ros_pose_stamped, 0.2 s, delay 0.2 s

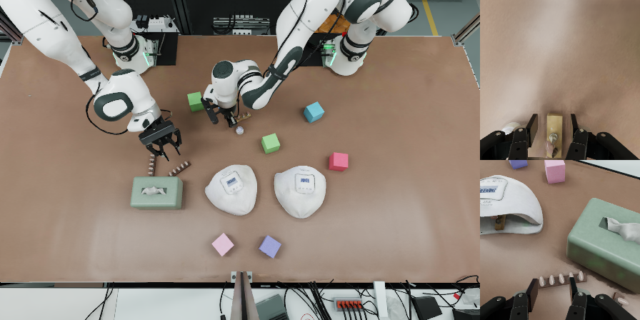R 526 -268 112, 51 29 -81, 50 -86 0, 46. L 325 -49 22, 1 1 -100, -90 -43 -1, 46. Camera 872 2 1065, -32 0 -95, 0 100 0
right_pose: {position: {x: 0.5257, y: -0.2677, z: 0.1125}, orientation: {x: -0.919, y: -0.248, z: -0.297, w: 0.078}}
right_gripper: {position: 0.0456}
left_pose: {position: {x: 0.3246, y: -0.0494, z: 0.0220}, orientation: {x: -0.845, y: 0.535, z: -0.002, w: 0.005}}
left_gripper: {position: 0.0458}

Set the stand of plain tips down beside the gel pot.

right_gripper: {position: 0.0460}
left_pose: {position: {x: 0.3009, y: -0.0024, z: 0.1105}, orientation: {x: -0.844, y: 0.536, z: -0.002, w: 0.004}}
left_gripper: {position: 0.0463}
